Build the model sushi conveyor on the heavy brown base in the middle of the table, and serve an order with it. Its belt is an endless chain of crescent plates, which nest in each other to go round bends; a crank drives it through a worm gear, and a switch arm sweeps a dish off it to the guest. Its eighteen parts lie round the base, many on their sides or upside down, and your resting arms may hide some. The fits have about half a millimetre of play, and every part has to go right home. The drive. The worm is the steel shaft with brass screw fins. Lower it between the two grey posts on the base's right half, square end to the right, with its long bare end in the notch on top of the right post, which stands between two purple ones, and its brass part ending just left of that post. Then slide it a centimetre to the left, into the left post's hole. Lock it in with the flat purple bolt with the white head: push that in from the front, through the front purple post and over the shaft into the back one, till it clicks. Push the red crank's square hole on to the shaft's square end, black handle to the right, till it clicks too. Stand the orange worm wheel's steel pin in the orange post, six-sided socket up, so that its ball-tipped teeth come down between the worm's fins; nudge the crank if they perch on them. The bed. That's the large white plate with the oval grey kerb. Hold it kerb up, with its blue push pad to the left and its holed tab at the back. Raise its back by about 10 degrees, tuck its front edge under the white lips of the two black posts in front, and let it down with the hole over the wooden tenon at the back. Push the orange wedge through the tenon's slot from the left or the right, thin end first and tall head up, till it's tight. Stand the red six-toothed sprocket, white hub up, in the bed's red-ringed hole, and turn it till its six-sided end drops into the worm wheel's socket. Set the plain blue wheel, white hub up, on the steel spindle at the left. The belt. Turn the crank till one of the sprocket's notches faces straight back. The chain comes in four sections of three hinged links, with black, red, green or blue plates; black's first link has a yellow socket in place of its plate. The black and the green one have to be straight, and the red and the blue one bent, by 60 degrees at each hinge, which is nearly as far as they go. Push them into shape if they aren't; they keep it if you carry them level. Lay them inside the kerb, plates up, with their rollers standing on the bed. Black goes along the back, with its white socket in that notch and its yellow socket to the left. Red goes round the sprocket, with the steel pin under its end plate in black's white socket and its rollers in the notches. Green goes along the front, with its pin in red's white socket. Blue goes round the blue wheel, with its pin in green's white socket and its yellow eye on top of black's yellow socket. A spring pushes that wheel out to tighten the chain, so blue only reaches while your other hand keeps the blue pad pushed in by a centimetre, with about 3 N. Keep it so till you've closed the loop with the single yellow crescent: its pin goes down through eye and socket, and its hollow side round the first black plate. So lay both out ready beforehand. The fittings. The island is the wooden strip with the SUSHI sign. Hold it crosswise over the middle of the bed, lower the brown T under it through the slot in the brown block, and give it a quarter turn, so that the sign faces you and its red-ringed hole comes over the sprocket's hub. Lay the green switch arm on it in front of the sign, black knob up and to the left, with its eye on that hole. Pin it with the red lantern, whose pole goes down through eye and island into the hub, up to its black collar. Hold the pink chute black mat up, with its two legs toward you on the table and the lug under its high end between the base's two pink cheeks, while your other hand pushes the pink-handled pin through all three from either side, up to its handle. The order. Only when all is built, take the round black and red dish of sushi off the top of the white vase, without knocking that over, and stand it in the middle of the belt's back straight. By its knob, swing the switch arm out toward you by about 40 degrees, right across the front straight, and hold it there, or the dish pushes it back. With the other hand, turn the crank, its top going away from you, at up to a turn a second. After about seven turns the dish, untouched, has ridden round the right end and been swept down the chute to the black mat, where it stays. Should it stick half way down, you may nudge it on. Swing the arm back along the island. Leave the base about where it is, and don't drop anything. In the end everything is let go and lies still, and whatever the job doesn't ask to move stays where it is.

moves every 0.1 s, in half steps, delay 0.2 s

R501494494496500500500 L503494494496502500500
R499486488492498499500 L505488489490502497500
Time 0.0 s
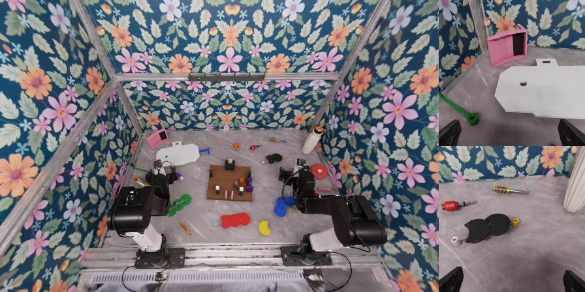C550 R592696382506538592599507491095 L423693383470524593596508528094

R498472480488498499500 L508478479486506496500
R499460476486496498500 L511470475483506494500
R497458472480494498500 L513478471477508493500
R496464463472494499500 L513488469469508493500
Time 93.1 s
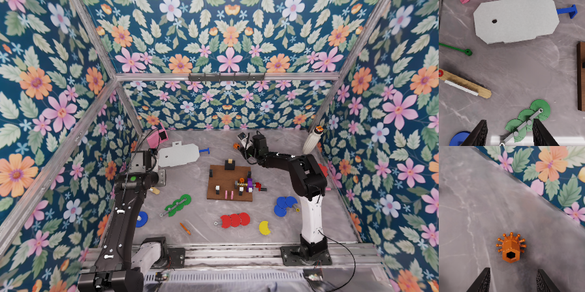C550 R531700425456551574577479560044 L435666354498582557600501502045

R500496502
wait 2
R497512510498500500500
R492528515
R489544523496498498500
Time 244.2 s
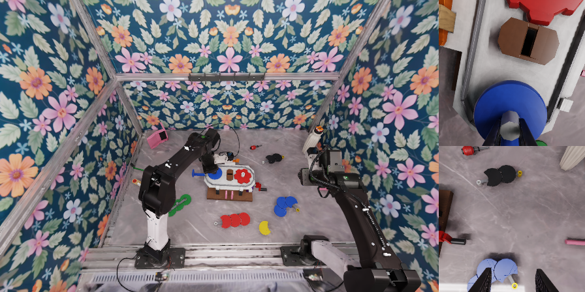C550 R591666356500582557600500500041 L493687372524597505519501402018

hold
hold
L502502500
L502506500
L500510500
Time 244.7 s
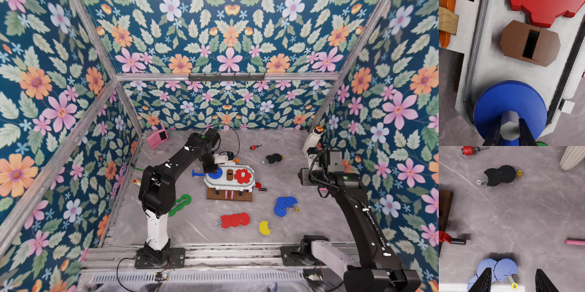C550 R591666356500582557600500500041 L494687373524597506519501402018

L500510502
L500512502
L500514502
L502508502
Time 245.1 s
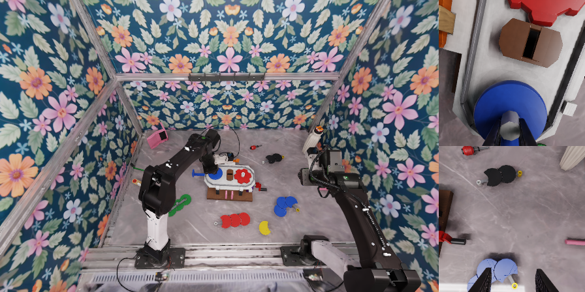C550 R591666356500582557600500500041 L493689373523597506519501402018

hold
hold
hold
L500506500
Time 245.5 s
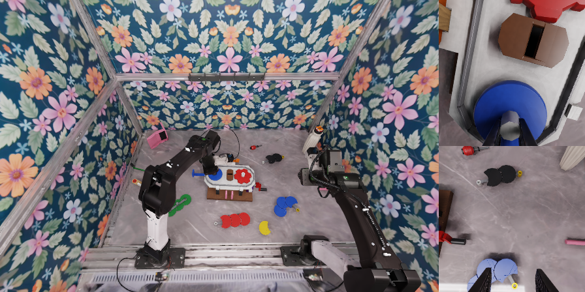C550 R591666356500582557600500500041 L493691373523597506519502402018

L500514500502500496490
L500512500
hold
hold
hold
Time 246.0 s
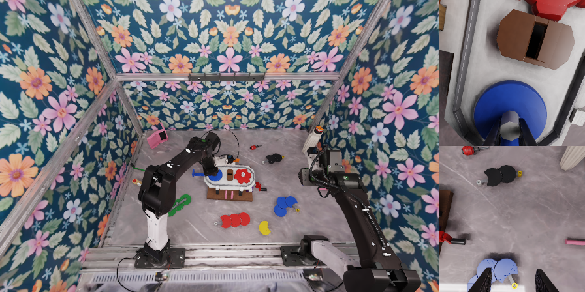C550 R591666356500582557600500500041 L493693373524597507519502402018

hold
hold
hold
hold
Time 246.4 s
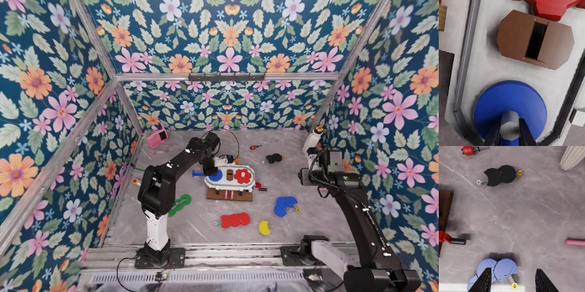C550 R591666356500582557600500500041 L493693373524597507519502402018

hold
L500500498500500502490
L500500498500500502525
L500500500500500502525
L498500500500500502517
hold
